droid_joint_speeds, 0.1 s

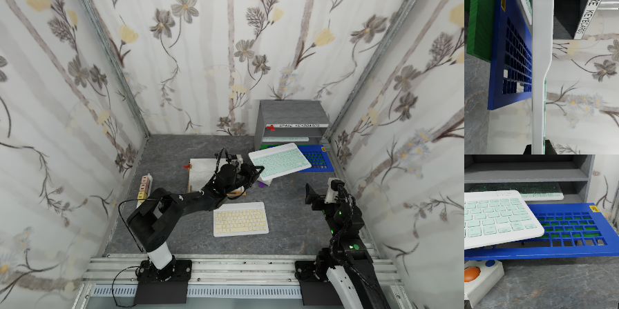R joints 3 21 17 -5 2 1, 261 -297 223, 98 1 -18, 1 -100 0, 94. L joints -44 98 51 43 14 -89, 339 -71 227, 54 -84 -9, 4 -8 100, 7. Camera -107 61 878, 63 -1 -78, 0 -100 2

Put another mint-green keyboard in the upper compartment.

[-0.02, 0.01, 0.00, -0.02, 0.00, -0.02, 0.00, 0.01, 0.00, 0.01, -0.02, 0.01, 0.02, 1.00]
